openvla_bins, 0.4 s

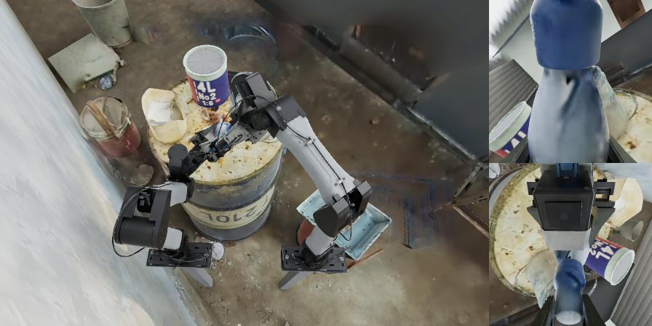R -19 -106 845, -41 2 91, -63 -73 -27, 26. L -75 -99 949, 65 -68 34, 61 73 29, 61. Camera 1861, 0 -47 -88

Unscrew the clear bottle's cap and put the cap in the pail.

129 129 128 129 127 128 0 128 128 129 128 128 127 60
